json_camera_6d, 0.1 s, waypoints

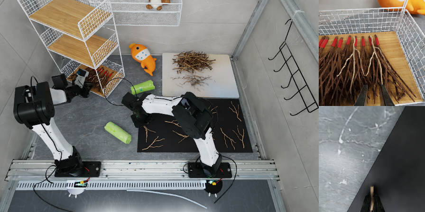R -89 91 961, -9 41 91, 89 -37 25, 4. L -382 -122 1024, 48 -38 79, 83 49 -26, 16. Camera 891, 3 -51 -86
{"right": {"position": [-0.089, 0.091, 0.961], "rotation": [-0.438, -0.835, 0.332, 0.895, -0.370, 0.250], "gripper": 0.004}, "left": {"position": [-0.382, -0.122, 1.024], "rotation": [0.285, -0.785, -0.550, 0.832, 0.487, -0.264], "gripper": 0.016}}

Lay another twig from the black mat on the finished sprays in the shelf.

{"right": {"position": [-0.072, 0.056, 0.945], "rotation": [-0.440, -0.833, 0.334, 0.895, -0.378, 0.237], "gripper": 0.000}, "left": {"position": [-0.360, -0.063, 0.928], "rotation": [0.283, -0.777, -0.562, 0.827, 0.495, -0.268], "gripper": 0.016}}
